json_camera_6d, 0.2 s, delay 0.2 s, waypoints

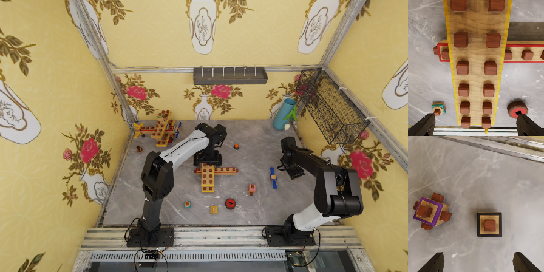R 469 180 895, 46 42 78, 29 77 -58, 64. L 18 147 833, 1 66 76, 100 -1 -1, 79. Camera 882, -2 -65 -76
{"right": {"position": [0.469, 0.180, 0.895], "rotation": [0.839, -0.490, -0.236, 0.285, 0.766, -0.577], "gripper": 0.064}, "left": {"position": [0.018, 0.147, 0.833], "rotation": [0.000, -0.756, 0.655, 1.000, -0.008, -0.009], "gripper": 0.079}}

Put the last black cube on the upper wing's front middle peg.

{"right": {"position": [0.480, 0.194, 0.896], "rotation": [0.825, -0.514, -0.235, 0.274, 0.727, -0.629], "gripper": 0.063}, "left": {"position": [0.018, 0.148, 0.833], "rotation": [0.004, -0.757, 0.653, 1.000, -0.007, -0.014], "gripper": 0.079}}
